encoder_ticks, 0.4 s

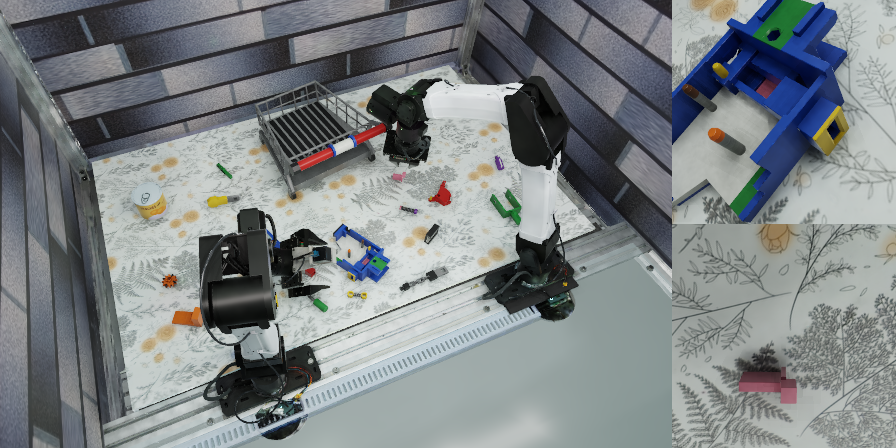R joints 27 108 83 -58 14 62, 355 -165 80, 21 -14 -97, -59 -81 -1, 26. L joints -14 81 26 -18 54 97, 181 120 43, -3 -83 -56, -87 30 -39, 93. Camera -344 303 955, 55 -22 -81, -38 -92 0
2360,3274,2994,1390,2203,2759,26,1888,2970,2349,1841,2668,3152,93

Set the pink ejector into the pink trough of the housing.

2351,3296,2947,1472,2205,2743,27,1888,2970,2349,1841,2668,3152,94
